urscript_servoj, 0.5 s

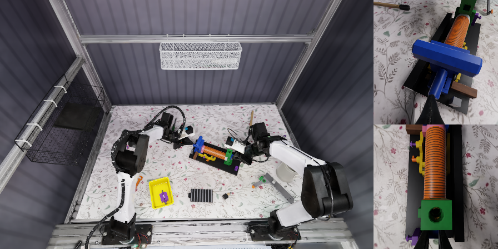R joints 8 87 54 -36 -24 -54, 312 -186 84, 25 45 -86, 91 -41 5, 15. L joints -18 126 86 -25 55 62, 410 29 57, -2 -84 -54, -100 4 -3, 0. Camera -123 62 872, 63 -1 -78, -2 -100 0
servoj([0.1423, 1.5203, 0.9366, -0.6297, -0.4191, -0.9481]) # right
rq_move(215) # right
servoj([-0.3106, 2.2041, 1.5065, -0.4337, 0.9536, 1.0903]) # left
rq_move(255) # left

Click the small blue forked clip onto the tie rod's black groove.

servoj([0.1422, 1.5559, 0.8935, -0.5529, -0.4012, -0.9573]) # right
rq_move(255) # right
servoj([-0.3256, 2.2180, 1.5051, -0.4496, 0.9543, 1.0950]) # left
